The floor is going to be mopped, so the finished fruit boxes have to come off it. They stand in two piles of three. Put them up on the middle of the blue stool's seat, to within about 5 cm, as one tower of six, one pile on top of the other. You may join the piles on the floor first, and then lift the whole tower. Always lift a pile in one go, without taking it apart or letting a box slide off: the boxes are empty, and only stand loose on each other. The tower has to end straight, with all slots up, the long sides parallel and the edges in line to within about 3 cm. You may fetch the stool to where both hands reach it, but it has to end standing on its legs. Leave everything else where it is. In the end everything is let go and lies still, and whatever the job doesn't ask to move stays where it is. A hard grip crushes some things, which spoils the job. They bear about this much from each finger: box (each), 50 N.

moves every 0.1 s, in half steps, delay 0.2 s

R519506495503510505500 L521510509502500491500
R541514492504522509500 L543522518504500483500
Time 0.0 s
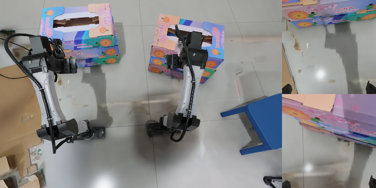C569 R550674360499588547600499505092 L412674350497588548600500505092

R566522484508534517494 L569534531506494474492
R575520480514542523494 L591536536509490467492
R586524473517548529492 L607540536511480460490
R591528474518552535495 L614544539510474456494
R593530476519552537493 L621548535507472451491
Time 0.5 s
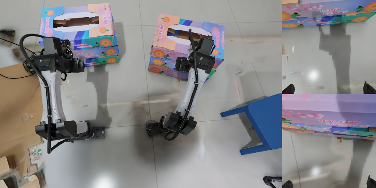C569 R567681357504587549597507479084 L425683357507586550599488506082

R591530478523552538495 L621550533505472450494
R592530482525552535493 L623550526502476446492
R595534486525554535495 L624548522502480446494
R598538489527554535493 L626548520501486444491
R598540489529556536495 L628552519499490445494
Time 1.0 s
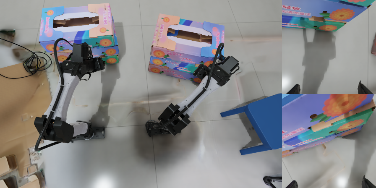C569 R591689351511582556578528444073 L451695367524577558591460515068

R598542495531558536492 L626558521497492445491
R598542499532558538494 L627566523493492446493
R595548512534556541492 L622570529491488447500
R597554520537554543495 L617570534490484447500
R588562541541548550500 L609570542489476445500
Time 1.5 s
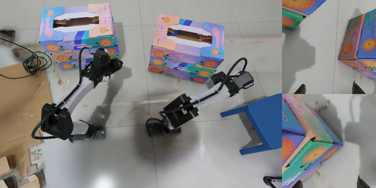C569 R617698349523573565546550427060 L477706375546559566571431513056

R583568556546544555500 L600572550487470446500
R564578581549528560500 L590572557487466444500
R545584596551514566500 L580572561486464442500
R516588609549494567500 L574568569490472439500
R496578620550478562500 L572558579493478436500
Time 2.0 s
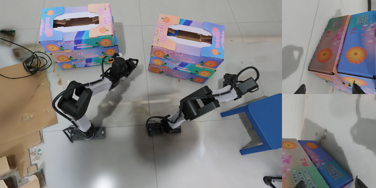C569 R638714361524559577512577437058 L500720387555540573539410520056

R477550619550462548500 L561536584501496444500
R466532607550454537500 L552522580507510453500
R459514580545454526500 L545514576508514471500
R457508562542454521500 L536514576505510485500
R461496544534460514500 L528504565504506491500
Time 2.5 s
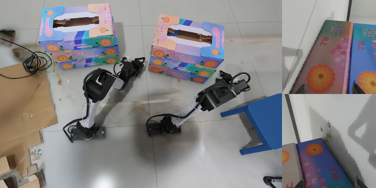C569 R636734380494539592494592460058 L513734402562521576507402520056

R467490535529466510500 L524500556503506493500
R477482524521476503500 L515496536503504495500
R486478518516484500500 L506492523503504495500
R493478514512488497500 L501490514
R497482513510492498500 L501488514
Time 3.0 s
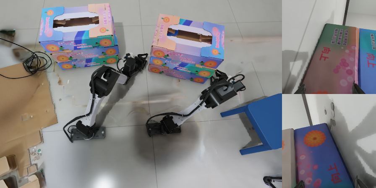C569 R631737385477526594493596472058 L517736410564519575505402520056

R497484513508492498500 L501490514
R496486511506492499500 L501490514
R496490509504494501500 L498492511
R497494507 L499496506
hold
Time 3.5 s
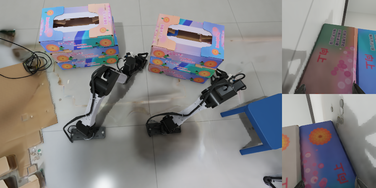C569 R631734386474523594494597475058 L517735412564517574504402519056

hold
hold
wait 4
R496506542 L525502535
R489512585498504499500 L548506571
R472536574490506509500 L553522551499500502500
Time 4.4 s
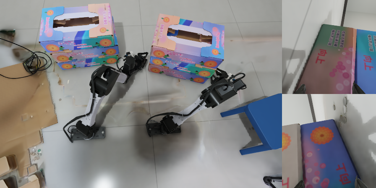C569 R631734388473521594497597478058 L518735414565517574504402519056

R462560538482510521500 L548538513495500503500
R463550509484508520500 L554546475493506504500
R452540497486502520500 L567544453491514504500
R414498508500476516500 L613472412503538495500
R371460518512454516500 L660400376515560484500
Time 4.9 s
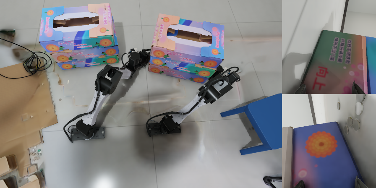C569 R626737399473521594495597476058 L525738422564517574504402519056

R360422523519444512500 L675368354517570484500
R348388528525436509500 L690336330520578481500
R348338526528436504500 L686284331522578478500
R349292523529438501500 L684236329523576476500
R346248520533438500500 L679196326525576476500
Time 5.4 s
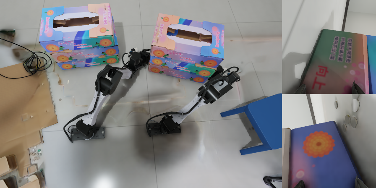C569 R626734399473523593492596474058 L525736422564519574506402520056

R344226518535436500500 L674182323527576475500
R333226517533436500500 L657186321525576476500
R324234513531436501500 L642198320524576478500
R295242510530436503500 L614210321524576480500
R268242510527434502500 L588216323524576482500
